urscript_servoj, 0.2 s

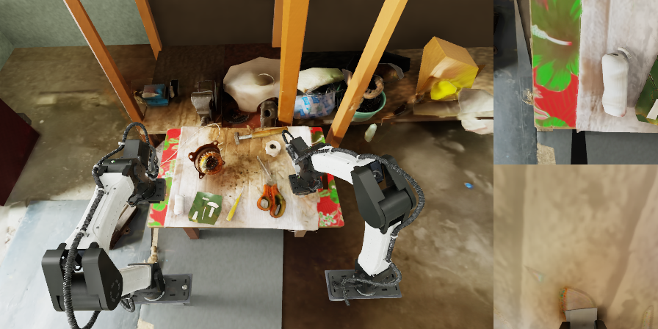R joints 25 111 69 -48 0 16, 304 -165 13, 0 0 -100, 16 -99 0, 14. L joints 0 75 59 -64 0 0, 245 311 132, 17 0 -99, 0 -100 0, 20. Camera -114 24 916, 51 0 -86, -2 -100 -2
servoj([0.4424, 1.9360, 1.1995, -0.8325, -0.0009, 0.2871]) # right
rq_move(216) # right
servoj([0.0008, 1.3137, 1.0247, -1.1154, -0.0021, 0.0018]) # left
rq_move(201) # left

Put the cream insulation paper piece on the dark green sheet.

servoj([0.4445, 1.8804, 1.2963, -0.9994, -0.0051, 0.2803]) # right
rq_move(226) # right
